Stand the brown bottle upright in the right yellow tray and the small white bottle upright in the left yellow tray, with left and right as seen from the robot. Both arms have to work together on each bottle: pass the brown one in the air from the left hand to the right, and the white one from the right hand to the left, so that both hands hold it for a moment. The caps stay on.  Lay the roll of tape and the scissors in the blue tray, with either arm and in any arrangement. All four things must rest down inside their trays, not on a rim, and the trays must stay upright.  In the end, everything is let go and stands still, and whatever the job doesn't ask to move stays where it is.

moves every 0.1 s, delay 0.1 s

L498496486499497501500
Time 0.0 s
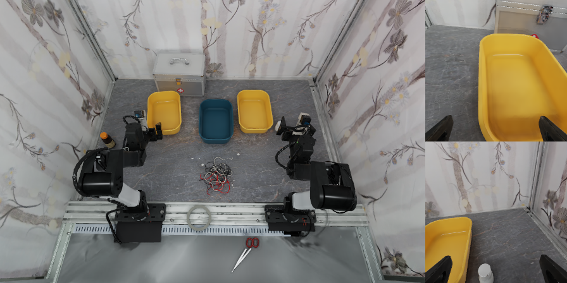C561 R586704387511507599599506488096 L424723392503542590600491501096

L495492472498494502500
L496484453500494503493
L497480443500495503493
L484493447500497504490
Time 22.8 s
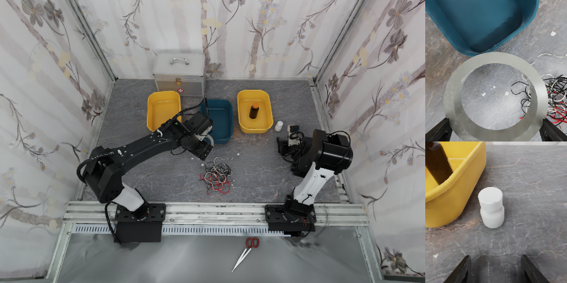C561 R584740386481544588598504519055 L484712359519593531583501445094

R497486509507496498500 L527493572503472497490
R497487508507496498500 L523495569502472499490
R497489507505497498500 L519501568501473500490
R498494504503497499500 L517505567500473501490
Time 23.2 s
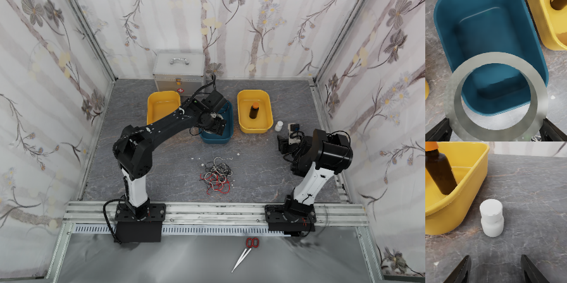C561 R584738388480540589598502521055 L496710384514591539595499469094

R498497502 L509516557499476501490
L502525548498478502490
L494528531497484503490
L494525522497488503490
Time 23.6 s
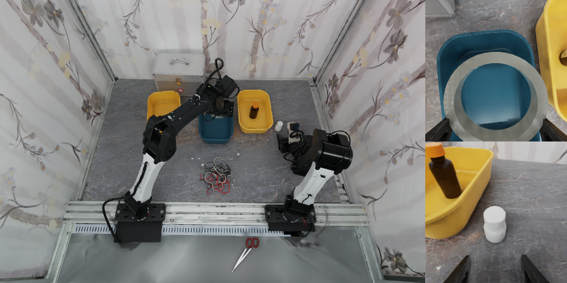C561 R583736388478538590597501523055 L503714405507590543600497491094

L493515509498493503490
L495506503499496503490
L495502500499498502490
L496501500
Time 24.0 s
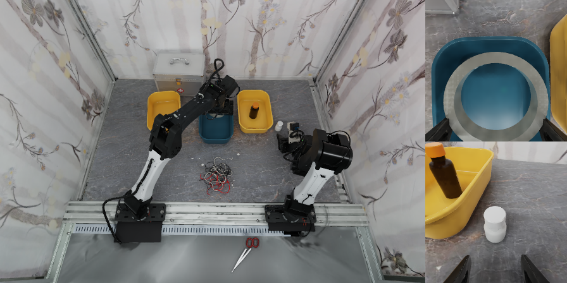C561 R583736388478538590597501523055 L503719408503591541600498497094

L496501501
L496501501
L497501501
L497503501
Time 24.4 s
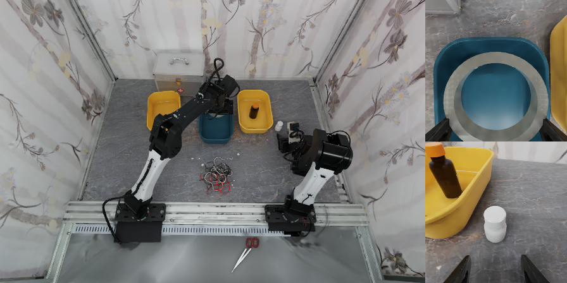C561 R583736388478538590597501523055 L502718408502591541600498498094

L498504500
L498503500
hold
hold
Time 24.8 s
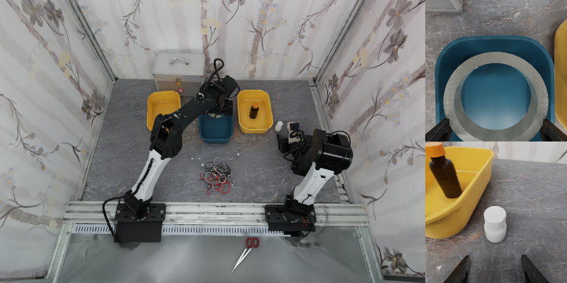C561 R583736388478539590597501523055 L502720408501592540600500499094

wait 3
R500502507500502500500 L502510500498500500490
R500504513 L502521500495500499490
R497508522 L501537500492499499490
R493514527 L501549500489499499490
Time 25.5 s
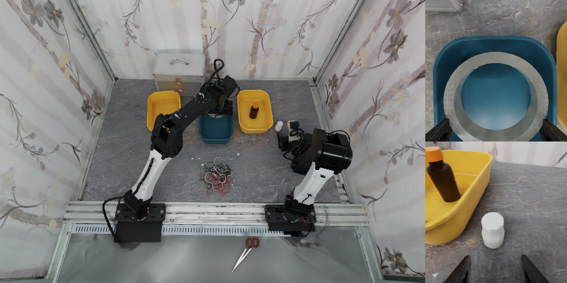C561 R583736391479537590597500523055 L501722409500592539600500499094

R492516523 L502545500490499498490
R493514517 L504536500492500498490
R497512509 L505520499495501497490
R498511506500501500500 L507508500498501496490
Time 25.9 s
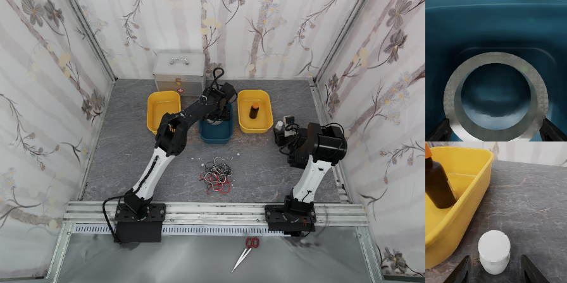C561 R581739398478539590597500524055 L500737409497595529600503501094

R499509504 L507503500499501496490
R498508504 L506504500499501497490
R498506502 L505504499498501497490
R498505501 L504504499498501497490
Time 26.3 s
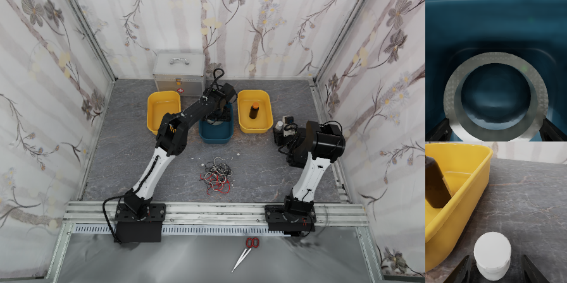C561 R581740400478538590597500523055 L500737409498596529600502501094

R498505500 L504504499498501497490
R498505500 L504503499
R498505500 L504503498
R499505500 L505503498
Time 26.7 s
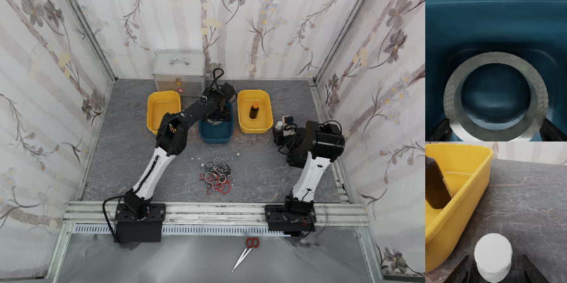C561 R580741400478538590597500523055 L500737410498596529600502501094

R500503500 L504503498
L503503499
L502502499
hold
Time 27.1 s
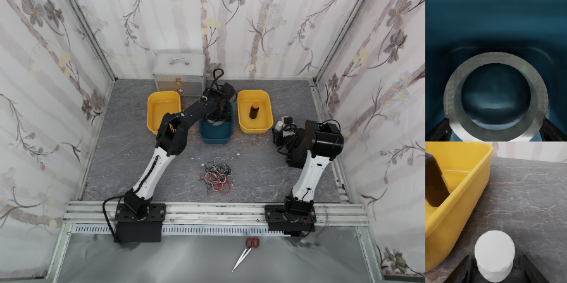C561 R580742400479538590597500523055 L501738409500596527600500500094

hold
hold
hold
R499501500499500500460 L500500500500500501514
R499500500499500500460
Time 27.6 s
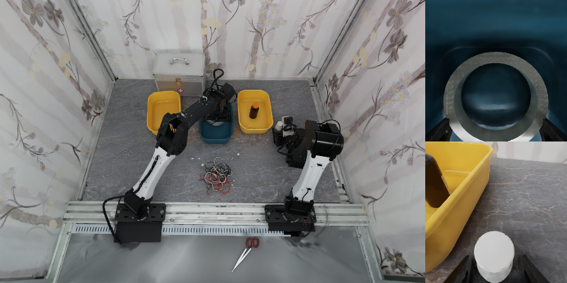C561 R580742400479538590597500523046 L501738409501596527600499500094

R500500500499500500463
R500500500499500501471 L498500499
R500500500499500501471 L498501498
R500500499499500500471 L498502498
